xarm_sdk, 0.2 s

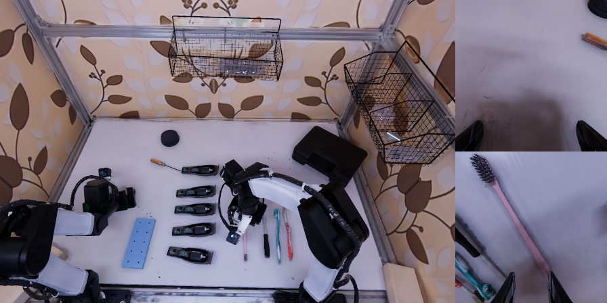R 237 -127 53, 1 -1 -100, 43 90 0, 30. L 341 319 28, 76 7 -64, 16 -98 7, 93. Camera -146 -72 862, 64 1 -77, 1 -100 0
right.set_servo_cartesian([237.0, -126.5, 53.4, -179.8, 0.5, 154.3])
right.set_gripper_position(274)
left.set_servo_cartesian([340.9, 319.2, 28.0, 173.6, -49.7, 14.0])
left.set_gripper_position(850)

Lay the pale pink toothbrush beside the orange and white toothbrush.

right.set_servo_cartesian([233.4, -125.9, 50.6, -179.7, -0.3, 155.1])
right.set_gripper_position(284)
left.set_servo_cartesian([340.9, 319.3, 28.0, 173.6, -49.7, 14.0])
